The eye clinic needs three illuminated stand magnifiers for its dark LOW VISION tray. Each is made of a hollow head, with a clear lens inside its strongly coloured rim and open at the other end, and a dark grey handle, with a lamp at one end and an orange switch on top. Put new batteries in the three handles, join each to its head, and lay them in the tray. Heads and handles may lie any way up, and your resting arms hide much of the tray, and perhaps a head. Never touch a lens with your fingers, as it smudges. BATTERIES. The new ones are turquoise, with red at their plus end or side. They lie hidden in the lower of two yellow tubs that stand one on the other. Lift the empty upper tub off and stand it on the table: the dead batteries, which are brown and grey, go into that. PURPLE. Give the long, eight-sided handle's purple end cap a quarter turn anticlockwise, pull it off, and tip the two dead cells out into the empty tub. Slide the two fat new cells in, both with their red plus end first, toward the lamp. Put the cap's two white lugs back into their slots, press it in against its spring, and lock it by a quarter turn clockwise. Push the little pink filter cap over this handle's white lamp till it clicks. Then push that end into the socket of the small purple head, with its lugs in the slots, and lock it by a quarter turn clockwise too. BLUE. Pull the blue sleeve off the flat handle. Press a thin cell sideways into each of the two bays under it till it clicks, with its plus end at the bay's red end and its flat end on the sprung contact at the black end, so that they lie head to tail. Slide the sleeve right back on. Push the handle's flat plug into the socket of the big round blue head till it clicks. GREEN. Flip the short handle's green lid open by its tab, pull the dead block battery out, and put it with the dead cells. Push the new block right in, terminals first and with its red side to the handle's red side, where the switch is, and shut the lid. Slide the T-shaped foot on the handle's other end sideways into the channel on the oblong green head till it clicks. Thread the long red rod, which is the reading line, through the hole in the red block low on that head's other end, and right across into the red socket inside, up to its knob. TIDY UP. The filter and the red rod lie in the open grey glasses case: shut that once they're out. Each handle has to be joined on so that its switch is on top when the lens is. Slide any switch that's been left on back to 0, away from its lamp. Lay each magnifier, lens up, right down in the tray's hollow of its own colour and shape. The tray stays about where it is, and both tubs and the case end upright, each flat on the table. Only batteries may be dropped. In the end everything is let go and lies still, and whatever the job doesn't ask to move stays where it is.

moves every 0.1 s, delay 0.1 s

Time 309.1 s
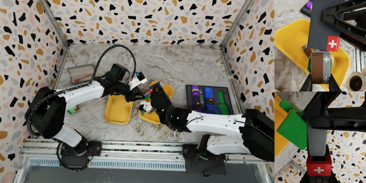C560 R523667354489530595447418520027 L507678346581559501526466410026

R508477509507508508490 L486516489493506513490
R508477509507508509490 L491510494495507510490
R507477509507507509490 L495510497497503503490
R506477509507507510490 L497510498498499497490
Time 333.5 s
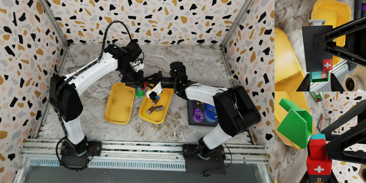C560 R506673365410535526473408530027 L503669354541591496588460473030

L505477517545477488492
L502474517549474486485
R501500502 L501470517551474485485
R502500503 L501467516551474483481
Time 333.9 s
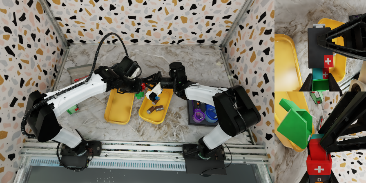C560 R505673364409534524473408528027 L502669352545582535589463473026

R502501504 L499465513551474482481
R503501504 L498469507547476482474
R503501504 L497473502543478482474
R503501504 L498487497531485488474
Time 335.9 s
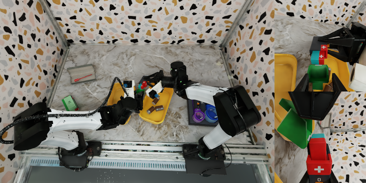C560 R508673368412536532474409533027 L502668349540534585590466471038

R494497489502493502490 L497499503
R494497490501493501490 L498499503
R495498492501495501490 L498500504
R497499495501497501490 L499500504
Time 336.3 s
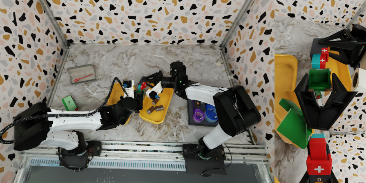C560 R506673366411535528474409531027 L501668349540533586590466472038

R499499498 L500501503
L499501503
L499502503
L499502503
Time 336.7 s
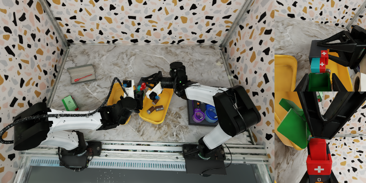C560 R506673365410535526473408530027 L502668349540533586589465472038

L499502503
L500502502
L501502500
L502502500
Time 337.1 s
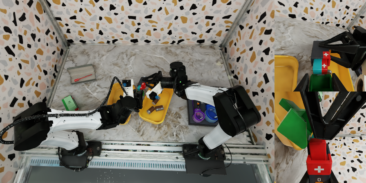C560 R505672365410534526474408529027 L501668350539533586590465473038

L502502500
L501501500
hold
hold
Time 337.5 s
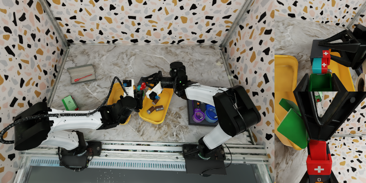C560 R505672365410534526474408529027 L501668350539533586590466472038

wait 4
L500499499500500500487
L500499499501500500487
L501499499501500499479
L502499498501500499487
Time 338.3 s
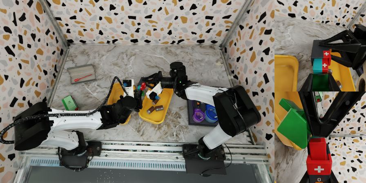C560 R506673365410534526474408529027 L501668350539534586590466472023

L501499499501499499480
L500500499501499500487
hold
hold
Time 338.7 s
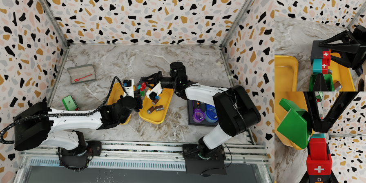C560 R506673365410534526474408529027 L501668350539533586590466472000

hold
hold
hold
hold
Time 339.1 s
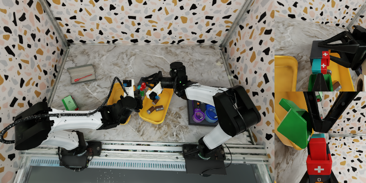C560 R506673365410534526474408529027 L501668350539533586590466472000

hold
hold
hold
hold
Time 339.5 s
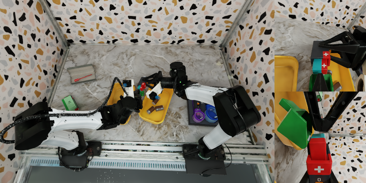C560 R506673365410534526474408529027 L501668350539532586590466473000

hold
L501500502
R500500499 L501500505
R498500495499497500490 L501499508500499499500
R497500492498496501490 L502497511
R493498484497492502490 L502495512501499498500
R489498476496488503490 L501491513502498497500
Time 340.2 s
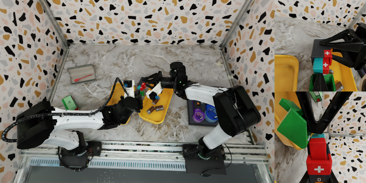C560 R506673365410534526474408529027 L501670351537533587591467473000

R488497473495486504490 L502490511502499497500
R486497470495485504490 L501489512502498497500
R487498472495486504490 L501490511501498497500
R487498473495487503490 L500490511501498497500
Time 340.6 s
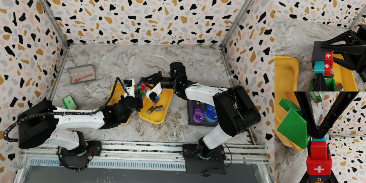C560 R505673365410534526473408529027 L501670352537533587591467473000

R490498478496489503490 L499488508503497497500
R492499483497491502490 L498487506504496496500
R495499488498494501490 L497487500505496496500
R497499493499496501490 L496488496506496496500
R499500496499498500490 L494490493506496497500
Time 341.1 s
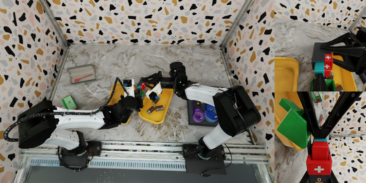C560 R505673365410534526474408530027 L501669352536530588591467474000

R501500500500500500490 L495491492505497497500
L496490495504498497500
R501500501 L497489496503499497500
R502500502 L498490495503500498500
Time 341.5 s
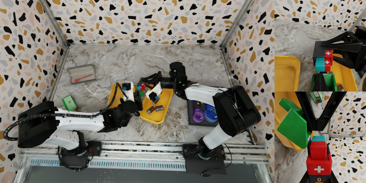C560 R505673364410534525474408530027 L500669349535527590591467475000

R502500503500501500490 L499492492
R502500503 L499494492502502499500
R502500503 L499494494
R502500503 L498493498
